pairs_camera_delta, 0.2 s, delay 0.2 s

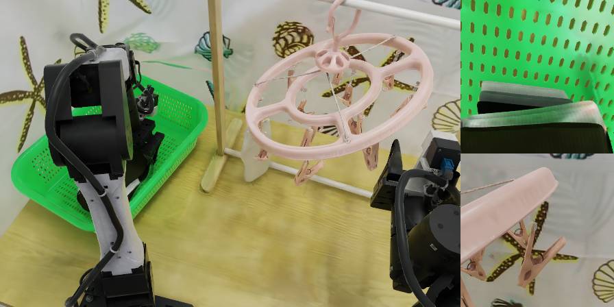R 264 -4 624, 23 -80 55, 97 19 -12, 43. L -211 1 931, -1 66 76, 94 26 -22, 92. Camera 780, 1 -63 -77

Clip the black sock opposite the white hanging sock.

R: position x=-1 y=+4 z=+8 rotation rx=-0.9 ry=+0.3 rz=-0.6 grip=+1 | L: position x=+0 y=+0 z=+0
